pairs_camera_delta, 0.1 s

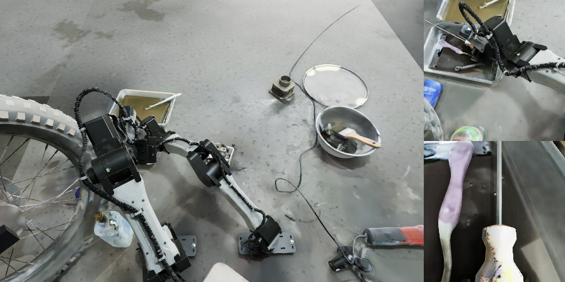R -328 -4 1149, -68 1 73, 43 -80 41, 39. L -220 12 712, -7 -18 98, 100 0 7, 94. Camera 968, -1 -56 -83

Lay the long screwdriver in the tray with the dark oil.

R: position x=-1 y=-10 z=+1 rotation rx=+0.3 ry=-1.6 rz=+1.1 grip=+1 | L: position x=+0 y=+0 z=+0 rotation rx=+0.1 ry=-0.1 rz=+0.0
